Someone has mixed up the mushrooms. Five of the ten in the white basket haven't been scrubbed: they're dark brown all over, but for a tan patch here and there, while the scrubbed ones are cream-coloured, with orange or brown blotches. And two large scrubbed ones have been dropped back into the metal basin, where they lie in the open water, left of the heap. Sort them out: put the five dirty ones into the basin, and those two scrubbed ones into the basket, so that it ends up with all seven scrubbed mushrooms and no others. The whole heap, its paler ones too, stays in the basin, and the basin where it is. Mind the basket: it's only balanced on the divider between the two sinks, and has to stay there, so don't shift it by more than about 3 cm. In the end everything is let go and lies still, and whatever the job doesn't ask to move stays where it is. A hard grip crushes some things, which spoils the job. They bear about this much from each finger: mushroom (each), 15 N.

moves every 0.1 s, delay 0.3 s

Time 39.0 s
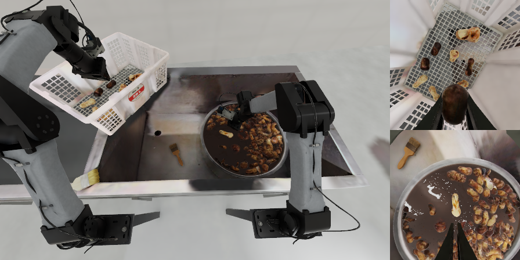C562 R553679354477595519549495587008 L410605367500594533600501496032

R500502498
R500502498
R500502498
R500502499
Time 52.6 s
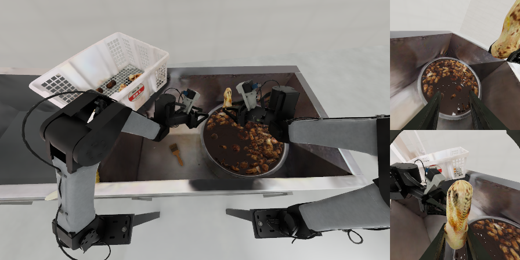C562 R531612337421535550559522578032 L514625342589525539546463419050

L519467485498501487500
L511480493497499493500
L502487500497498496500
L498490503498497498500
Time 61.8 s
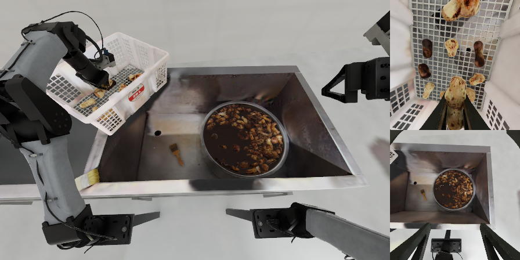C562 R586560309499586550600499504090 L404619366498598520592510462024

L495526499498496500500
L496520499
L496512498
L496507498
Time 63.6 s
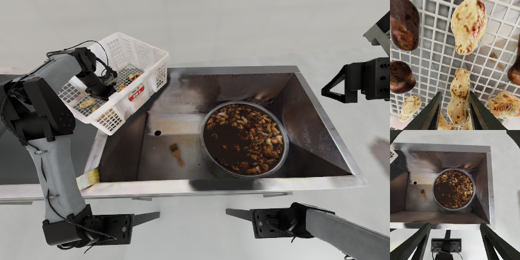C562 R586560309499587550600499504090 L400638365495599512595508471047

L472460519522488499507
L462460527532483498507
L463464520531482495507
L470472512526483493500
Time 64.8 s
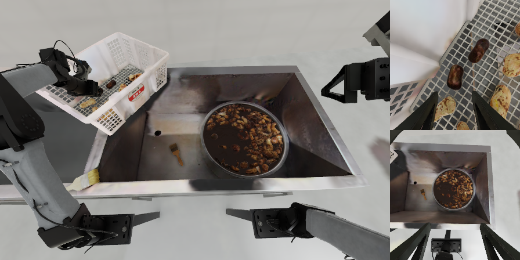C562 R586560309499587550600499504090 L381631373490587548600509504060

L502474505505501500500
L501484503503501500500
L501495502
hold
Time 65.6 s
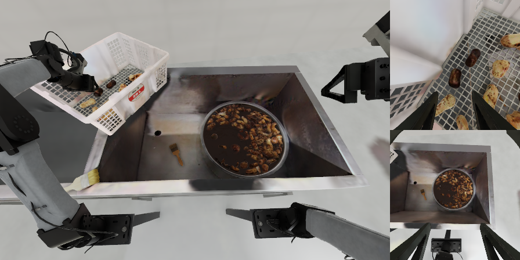C562 R586560309499587550600499504090 L382624374491584553600508504060

L499500502
L499502501
L500503500
L500504500
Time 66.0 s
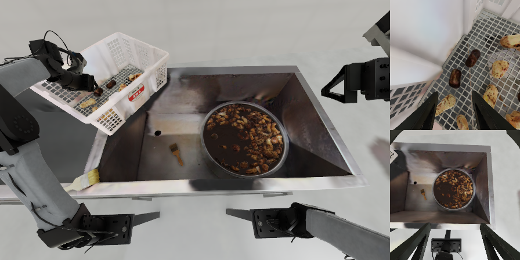C562 R586560309499587550600499504090 L381623375491584553600508504060

L500504500
L499508501
L499512503
L498522507499500500496
L497532511
L498541511497500500495
L499542508497500500495
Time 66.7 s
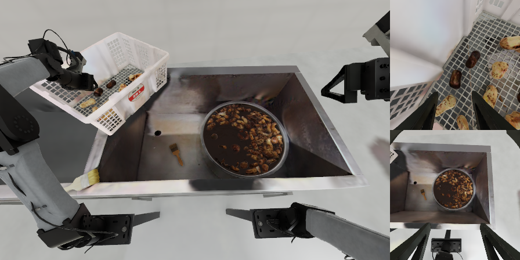C562 R586560309499587550600499504090 L381622376491583554600509504059

L500535507498500500495
L500528507499500500495
L500521505499500500495
L500518504499500500495
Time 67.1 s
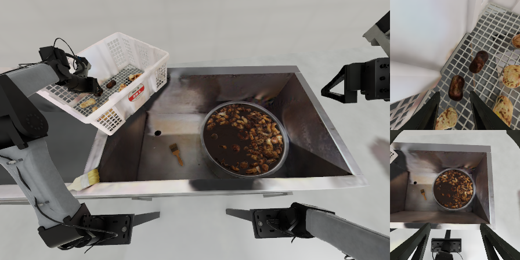C562 R586560309499587550600499504090 L380632379491584554600508504052

L500515502499500500495
L501513502499500501495
L501512501
L501512500
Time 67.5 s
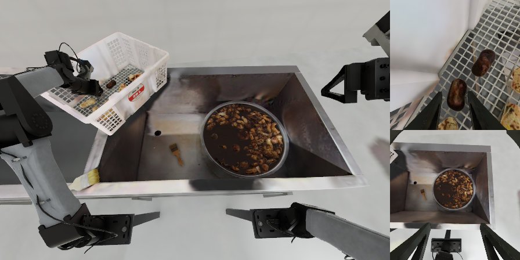C562 R586560309499587550600499504090 L380635380491584554600508504045

L500512500
L500513500
L500511500498499500495
L501508499498500500495
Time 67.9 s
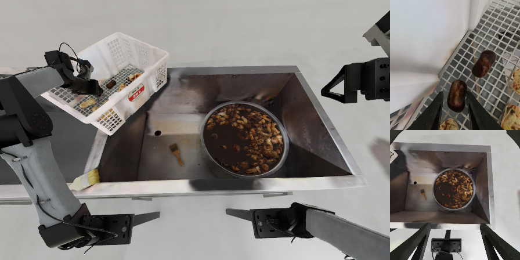C562 R586560309499587550600499504090 L379635380491584554600508504042

L501503500499500500495
hold
L502499500500500500495
hold
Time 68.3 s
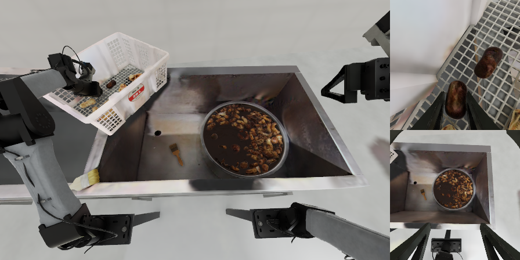C562 R586560309499587550600499504090 L379639380491584553600509504037

L502500499500500500495
hold
L502500499500500500495
L502500499500500500495
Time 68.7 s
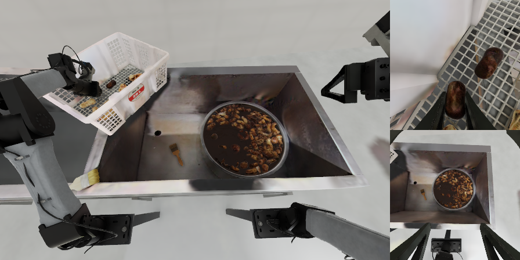C562 R586560309499587550600499504090 L379638381490584553600509504032

L502500499500500500495
L501500499500500500495
L501501499500500500495
L501501499500501500495
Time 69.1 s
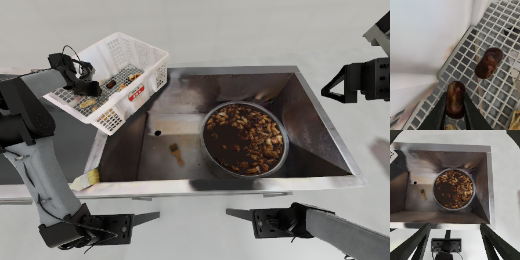C562 R586560309499587550600499504090 L379638381490584553599509504028

L501500498499500500509
L501500498
hold
hold
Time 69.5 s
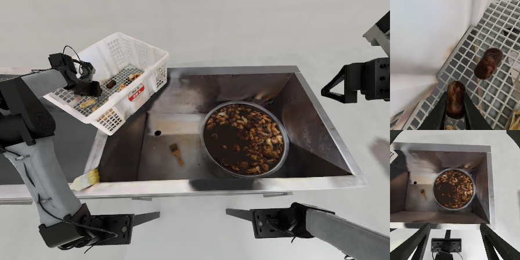C562 R586560309499587550600499504090 L379639381490584553599509504027

hold
hold
hold
hold
hold
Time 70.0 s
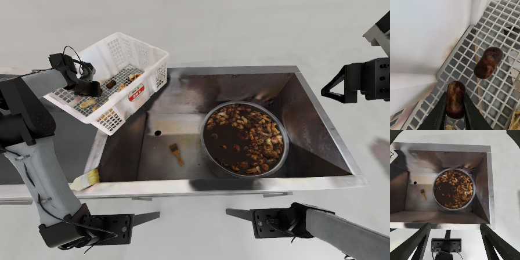C562 R586560309499587550600499504090 L380639380490584553599509504027

L500493499
L500488498
L500475495
L500462493
L508445494503501501500
L516431496505502503500
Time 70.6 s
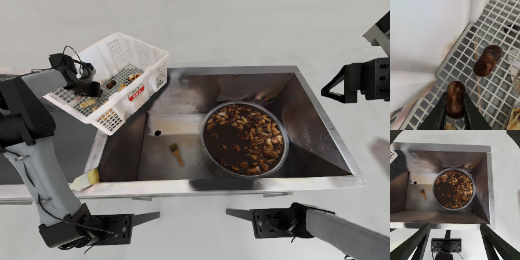C562 R586560309499587550600499504090 L380639379491586551600508504027

L532420496505503504500
L545418495505505504500
L553421493506506504500
L554422493507506503500
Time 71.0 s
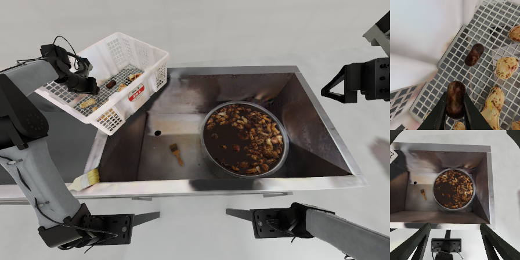C562 R586560309499587550600499504090 L384627375492588547600508503027

L553424490507506502500
L554425489508506500500
L557426490511508498500
L561426489512509496500
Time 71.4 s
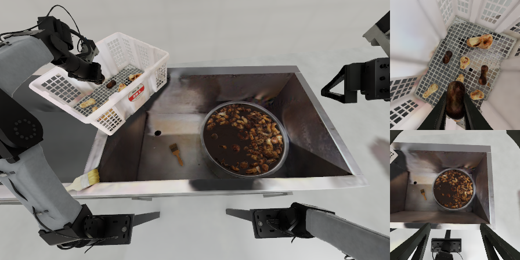C562 R586560309499587550600499504090 L404607370495588547599510493027

L567436485511511494500
L572446483509512492500
L576470479505513491500
L578489477502513491500
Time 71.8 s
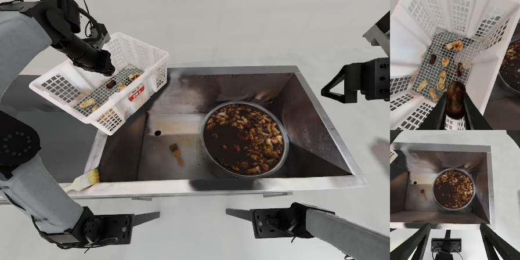C562 R586560309499587550600499504090 L425590364501587549598509483027

L575512475499512492500
L571528475497511493500
L566539475496510494500
L562543476496510494500
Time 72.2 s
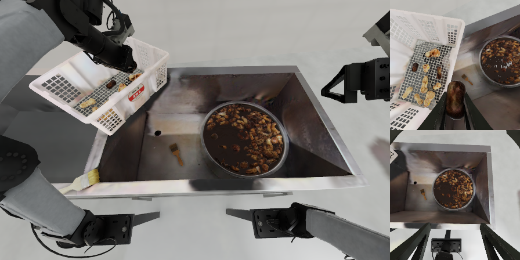C562 R586560309499587550600499504090 L451583357514585551595503468027

L559545477496509494500
L557548479495509493500
L556555481494509493500
L555565481493509493500
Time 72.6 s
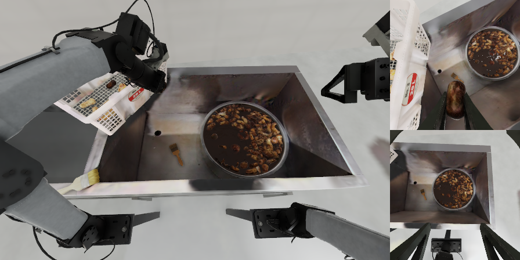C562 R586560309499587550600499504090 L474599348524587543589498455027

L554575479491509494500
L552576477490509494500
L552574477491509494500
L551573477492509493500
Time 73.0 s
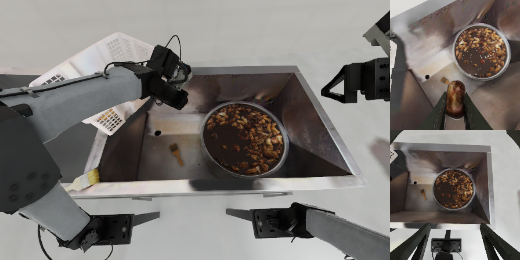C562 R586560309499587550600499504090 L493615343535585539583491446027

L551573475493509493500
L550574474492509493500
L549575473493508493500
L550573475494508492500
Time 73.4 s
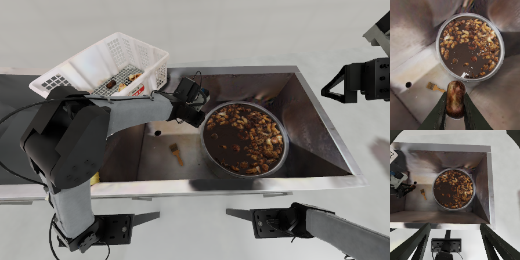C562 R586560309499587550600499504090 L511637336544584531576483438027

L553567479496508490500
L557561483498508489500
L557559484499508489500
L555561482500507489500
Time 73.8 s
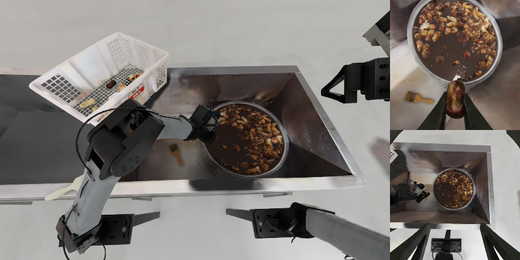C562 R586560309499587550600499504090 L527663327551583522569475432027

L548560483500506490500
L542558483499505492500
L533551489500504493500
L527543495501503494500
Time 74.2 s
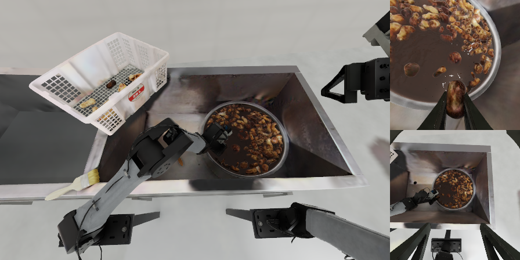C562 R586560309499587550600499504090 L544684321561577518560469426027

L520533501501501495500
L516526503500501496500
L511518503
L508513502
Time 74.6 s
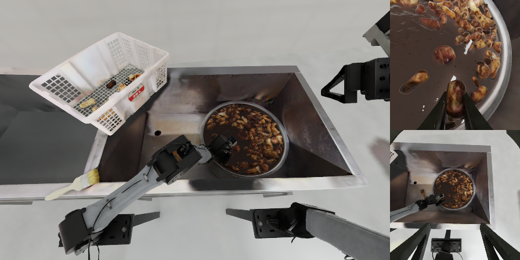C562 R586560309499587550600499504090 L554702316565575515556467424027

L506508501
L504505500
L503504499500501498518
L503504499500501498518
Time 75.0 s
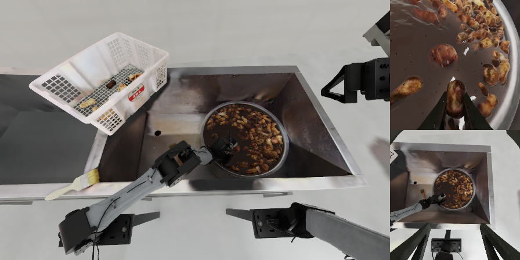C562 R586560309499587550600499504090 L557707317566574515556466424027

L503504499500501498509
L502504499
L501504498
L500504498
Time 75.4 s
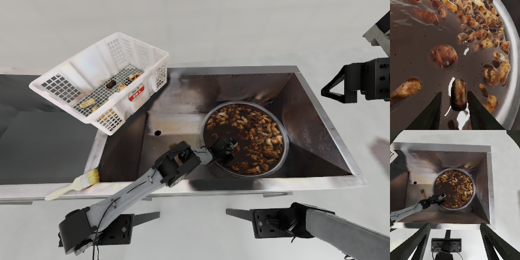C562 R586560309499587550600499504090 L557707317566574516556466424044

L501502499
hold
L502498501
L501498501
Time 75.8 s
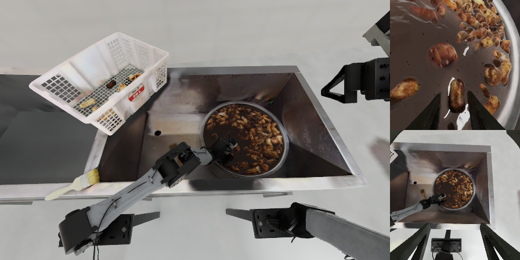C562 R586560309499587550600499504090 L557709317567573515555465424045

hold
hold
L499496500
L498492501
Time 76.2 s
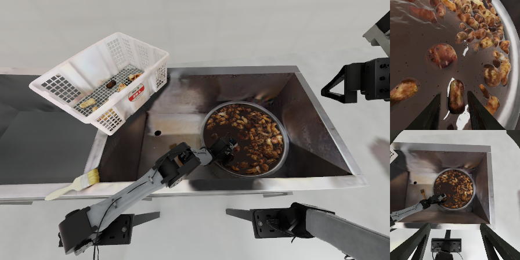C562 R586560309499587550600499504090 L557709317567573515555465424045

L493482499
L489472498
L485450505500500502500
L485431514503500500500
L479412527506500500505
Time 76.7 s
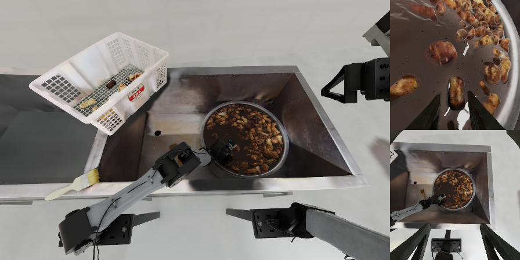C562 R586560309499587550600499504090 L555709315567573514555465424045

L470404538508499501505
L458406541509499503505
L451411539509499504500
L447417534509500506500
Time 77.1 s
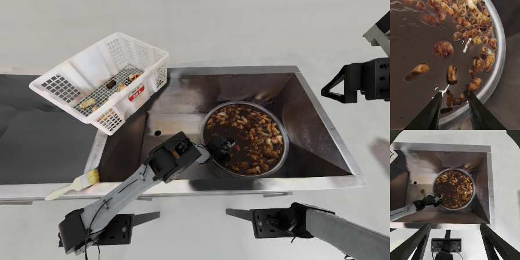C562 R586560309499587550600499504090 L548694315563576513556466425048

L447420532510500506500
L447419532511500506505
L446418532512499506505
L444418532514499506500
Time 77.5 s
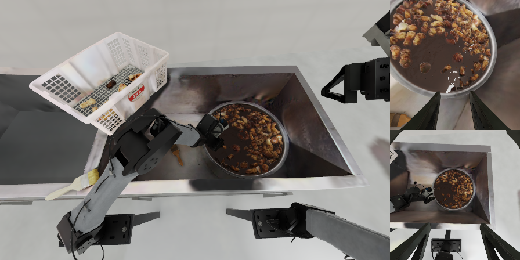C562 R586560309499587550600499504090 L533668326559579518560472425051

L442419532514498506500
L440421530515498507500
L439423529515498508500
L439423528515498507500
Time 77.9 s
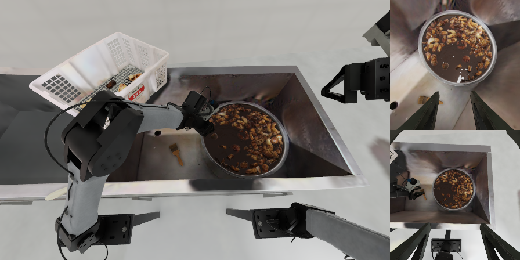C562 R586560309499587550600499504090 L518644336554580525563481425056

L440421530516498506500
L440416534517497505500
L439412535517496504500
L436415535516494502500
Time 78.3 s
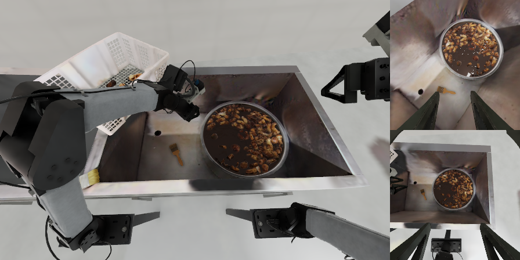C562 R586560309499587550600499504090 L500624343547582533567492426056

L434419533515493501500
L430426532512491499500
L428431530510490498500
L424443531508488495500
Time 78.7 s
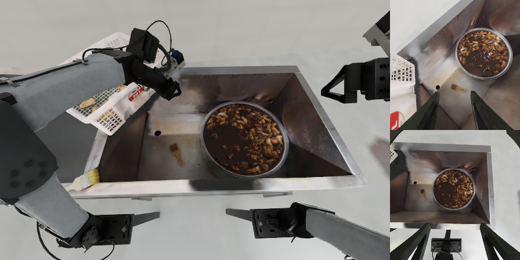C562 R586560309499587550600499504090 L481602355542579545572502431056

L422457532505487494500
L420487531500487493500
L421511531495487493500
L424533527492488494500
